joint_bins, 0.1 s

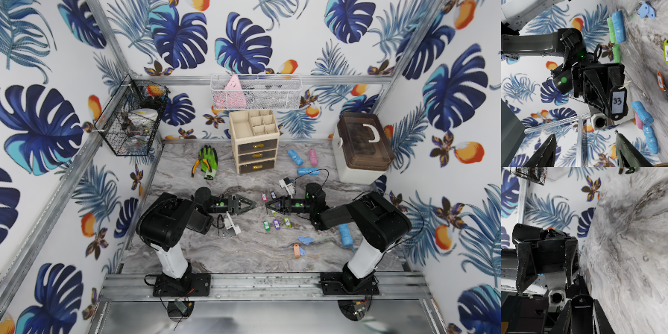R joints 26 100 29 56 -56 59, 264 -17 138, 10 98 -14, 29 -17 -94, 21. L joints -20 101 24 80 70 106, 246 49 173, 1 -100 0, 32 0 -95, 57. Camera -131 62 892, 62 -1 -79, -1 -100 0

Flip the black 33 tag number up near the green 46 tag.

128 128 128 127 128 127 37 124 130 130 128 124 127 152
